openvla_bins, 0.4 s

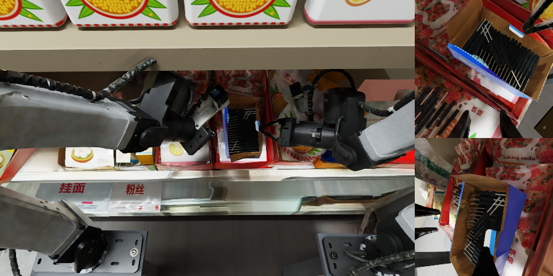R 142 -23 606, -76 -13 64, 64 -1 77, 0. L -2 -18 584, 51 3 86, 58 73 -36, 36. Camera 595, -1 -53 -85

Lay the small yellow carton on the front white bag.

148 143 103 101 159 169 41 91 137 128 160 111 169 150
